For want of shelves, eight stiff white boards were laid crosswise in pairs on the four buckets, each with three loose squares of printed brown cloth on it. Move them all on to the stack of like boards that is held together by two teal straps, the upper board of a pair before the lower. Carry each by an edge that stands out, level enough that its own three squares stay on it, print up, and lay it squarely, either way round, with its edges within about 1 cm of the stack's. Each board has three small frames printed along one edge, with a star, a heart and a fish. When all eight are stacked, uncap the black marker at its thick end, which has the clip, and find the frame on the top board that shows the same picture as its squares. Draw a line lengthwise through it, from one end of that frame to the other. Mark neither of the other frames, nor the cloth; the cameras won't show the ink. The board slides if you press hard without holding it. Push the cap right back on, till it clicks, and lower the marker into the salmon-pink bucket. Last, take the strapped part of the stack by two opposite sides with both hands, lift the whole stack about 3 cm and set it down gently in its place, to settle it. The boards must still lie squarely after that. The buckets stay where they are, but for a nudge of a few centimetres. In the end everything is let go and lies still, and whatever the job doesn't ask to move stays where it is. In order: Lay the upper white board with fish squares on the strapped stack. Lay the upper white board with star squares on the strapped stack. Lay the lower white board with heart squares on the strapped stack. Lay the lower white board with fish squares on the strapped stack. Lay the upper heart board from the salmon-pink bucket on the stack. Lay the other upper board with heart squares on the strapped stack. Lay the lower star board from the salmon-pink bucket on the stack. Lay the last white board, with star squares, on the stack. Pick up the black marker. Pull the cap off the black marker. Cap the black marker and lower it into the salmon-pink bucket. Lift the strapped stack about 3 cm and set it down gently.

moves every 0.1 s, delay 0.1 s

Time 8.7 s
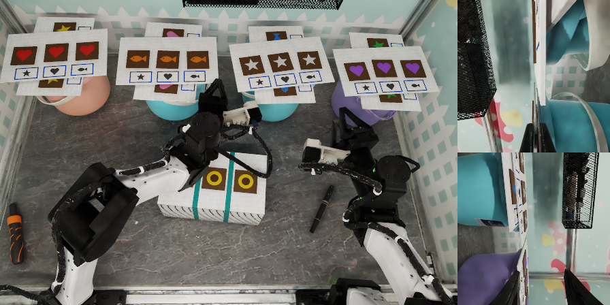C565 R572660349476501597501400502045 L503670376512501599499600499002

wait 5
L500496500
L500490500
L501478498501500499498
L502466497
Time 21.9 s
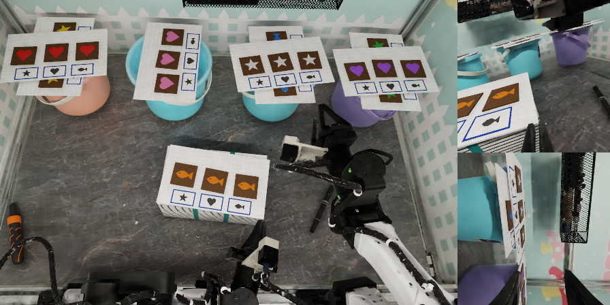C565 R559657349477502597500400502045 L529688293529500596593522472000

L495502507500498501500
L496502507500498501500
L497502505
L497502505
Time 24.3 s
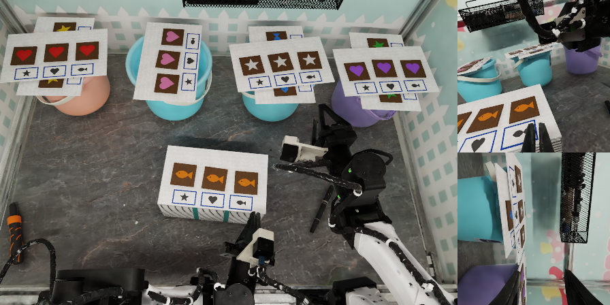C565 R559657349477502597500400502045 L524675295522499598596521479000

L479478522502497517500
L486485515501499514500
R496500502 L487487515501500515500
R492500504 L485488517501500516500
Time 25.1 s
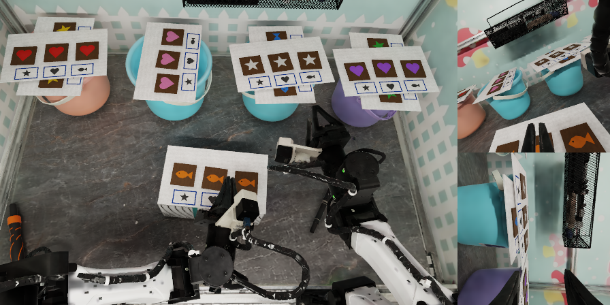C565 R556659349475504597499400504045 L509660309512499599592538489000

R471493516503502501500 L475496523501500518500
R481488514504502501500 L481496517501500514500
R481485514505504501500 L482498515501501514500
R476486515505504502500 L480502516500501516500
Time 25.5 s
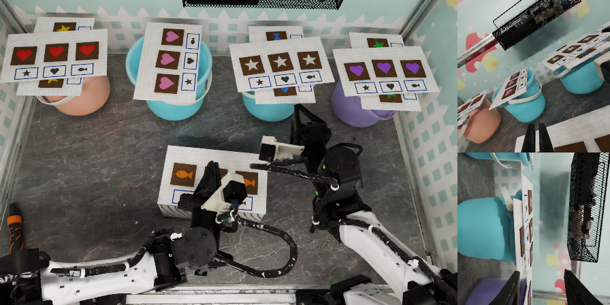C565 R548662351473507596498400507045 L501658316508499600587548493000

R464489516505503501500 L473504521500500518500
R475490514504503501500 L479502517500500513500
R477489513504504502500 L480502515500501513500
R475487513505505502500 L479503515500501515500
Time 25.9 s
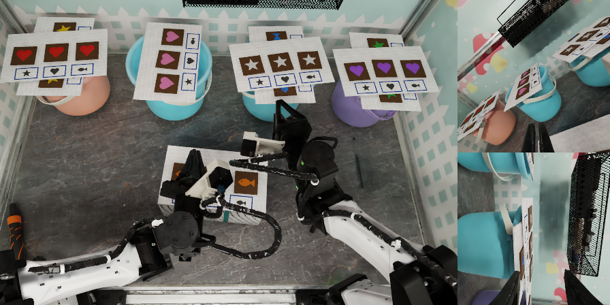C565 R537662355473506596497400506045 L491657322504500600580559497000

R464488513505503502500 L471503519500500517500
R473491511504503502500 L478502515500501513500
R478491510504504502500 L480501513500502513500
R478490509504504502500 L478502514500502514500
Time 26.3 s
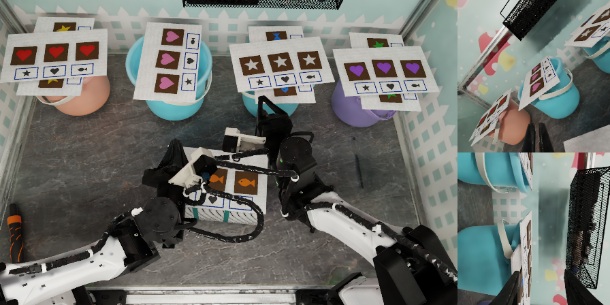C565 R528662357473505596497400505045 L480657328501500600573569500000

R470490510503503502500 L471503517499501516500
R476491508503503502500 L478502513499501513500
R484492507503503502500 L480502511499502513500
R490494506502503502500 L478503511499502515500
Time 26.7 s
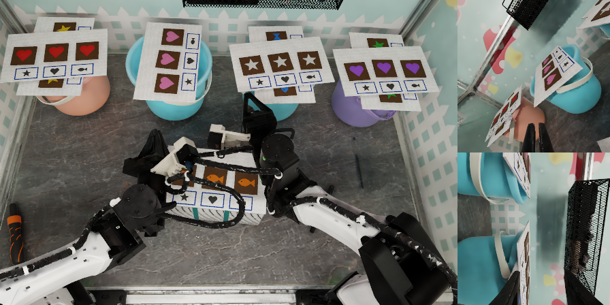C565 R520662358473504596497400504045 L470657333497500600565576502000

R488494506502503502500 L469504514499500517500
R488493505502502502500 L478502511499501513500
R491494505502502502500 L480501509499502513500
R496495504502502502500 L478502510498502514500
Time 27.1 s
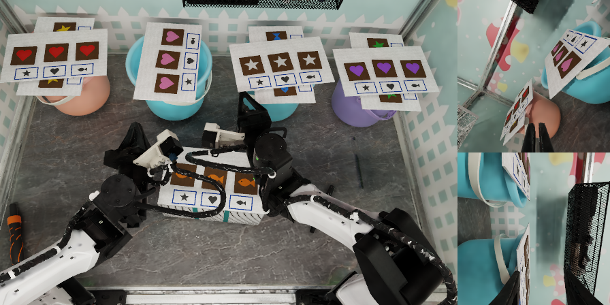C565 R517662359475504597497400503045 L459658337493500600554584504000

R497495504502502502500 L469503512498501516500
R496494504502501502500 L478502509498501513500
R496494504502501502500 L480503507498502513500
R496494503 L478503508498503514500
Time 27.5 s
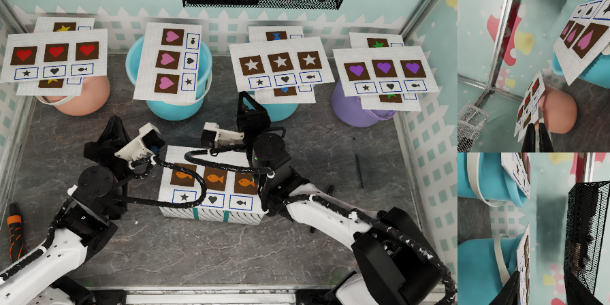C565 R517662359476504597497400503045 L447657341489501599543590504000

R497495502 L468503509498501516500
R499497501 L477502507498501513500
L481501506498503514500
L478502506497503515500
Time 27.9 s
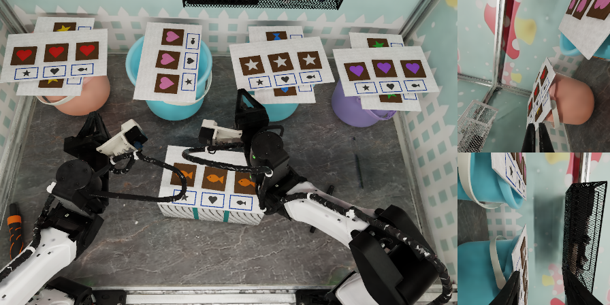C565 R516660360476502597499400502045 L436658343484501599531595504000

L468501507497501516500
L478501505498501512500
L485501504498503512500
L488501504498504511500
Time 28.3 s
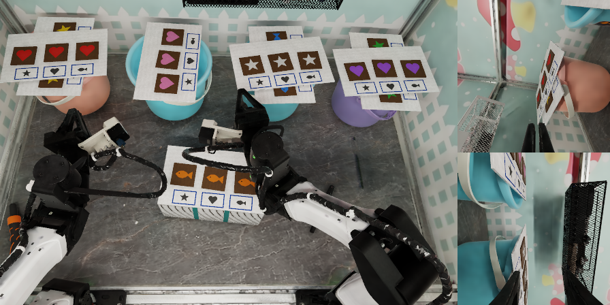C565 R516660360476502597499400501045 L425658344480502598519598502000

L485501504498503511500
L486501503498502509500
L492501503498503508500
L495501504498503506500
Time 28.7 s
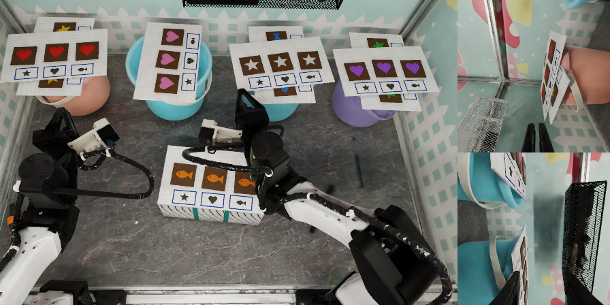C565 R516660360476502597499400502045 L418658345480502598509600500000

L496501504499502505500
L497501504499502505500
L496500504499502505500
L495500504499502504500
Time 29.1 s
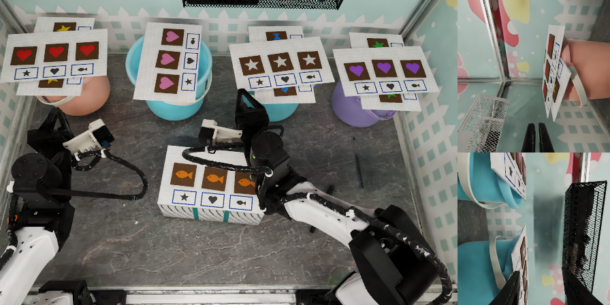C565 R516660360476502597499400502045 L415658345479502598504600499000

L495500504499502504500
L499500505500502503500
L502500505500502502500
L504499505
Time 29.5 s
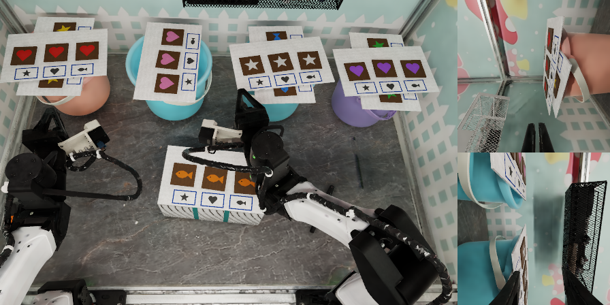C565 R516660360476502597499400502045 L412659345479502598501600498000

L504497504
L504496504
L504496504
L503496503
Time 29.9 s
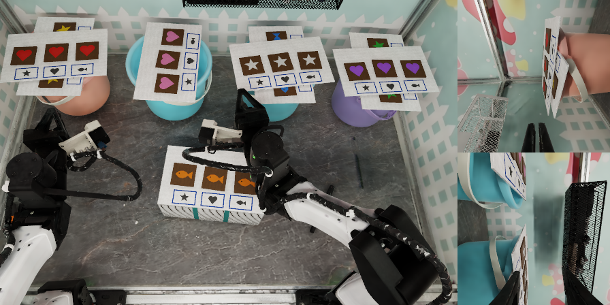C565 R516660360476502597499400502045 L413660345479503598500600497000

L503494503
L502493502
L501494501
L500496501
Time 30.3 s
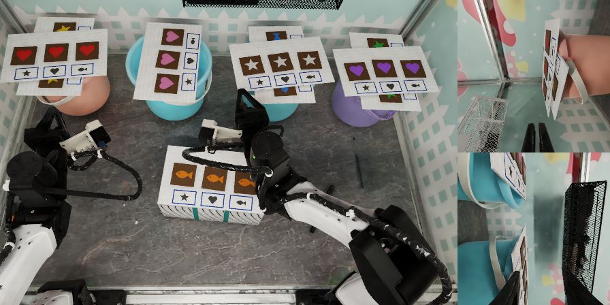C565 R516660360476502597499400502045 L413659346480503598500600497000

hold
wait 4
R500505502
R501509505
R502517511
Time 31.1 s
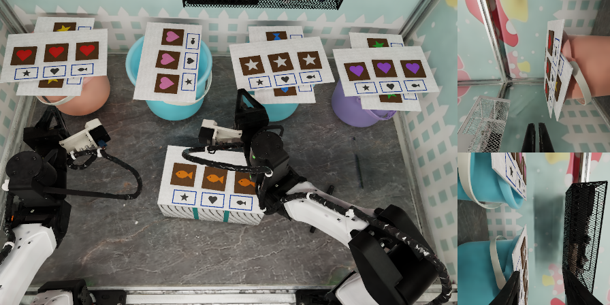C565 R516661360476502597499400502045 L413658346480502598500600498000

R502520515502500501500
R503514513503500502500
R501507513504500503500
R499499512505499503500
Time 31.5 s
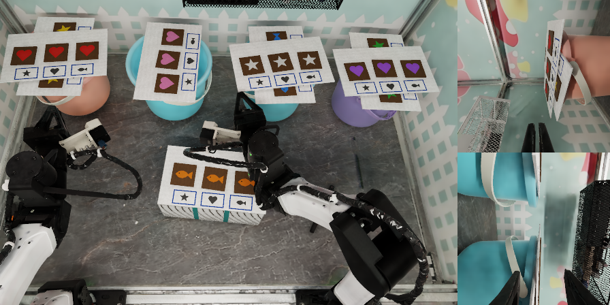C565 R516670364477505597497400505045 L413658346480502598500600498000

R499497513505499503500
R500498510504499503500
R499497508503499502500
R498495507503499502500
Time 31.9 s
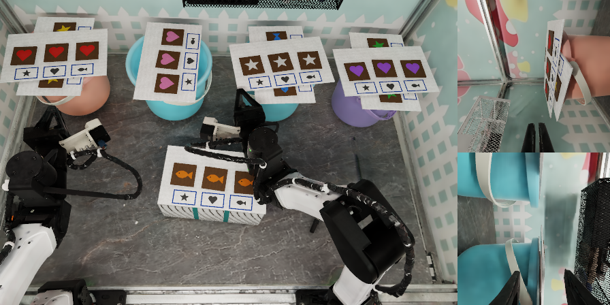C565 R516672368477503597498400503045 L413658346480502598500600498000

R497494509
R498496509
R499498507
R500499506
